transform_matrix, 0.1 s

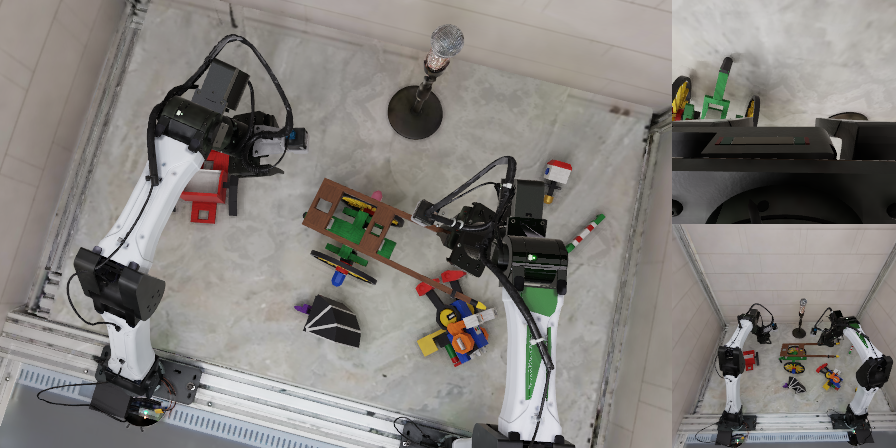R 386 -168 214, 14 44 -89, -98 21 -6, 10. L 455 147 173, 10 -54 -84, 98 20 -1, 54. Camera 236 -15 1139, 13 3 -99, 24 -97 0
right matrix: -0.160 -0.976 0.145 0.386 -0.875 0.209 0.438 -0.168 -0.457 -0.056 -0.888 0.214; gripper: 0.010
left matrix: -0.170 0.981 0.098 0.455 0.820 0.196 -0.537 0.147 -0.546 -0.010 -0.838 0.173; gripper: 0.054

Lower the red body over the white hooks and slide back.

right matrix: -0.183 -0.979 0.085 0.372 -0.872 0.202 0.446 -0.168 -0.454 0.007 -0.891 0.206; gripper: 0.000
